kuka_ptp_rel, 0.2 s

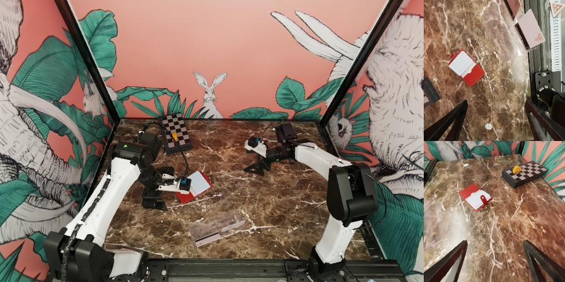R joints 12 107 75 -32 -49 -55, 387 -95 131, 15 79 -59, 98 -19 -2, 92. L joints -13 76 75 -86 18 85, 196 203 201, -2 -32 -95, -99 15 -2, 92. Camera -124 67 878, 64 -1 -77, 0 -100 2

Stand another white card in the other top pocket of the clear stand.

R: GRIP(93.4)
L: PTP_REL {A1 2.20, A2 0.38, A3 -0.03, A4 0.08, A5 1.21, A6 -0.01}
L: GRIP(91.3)
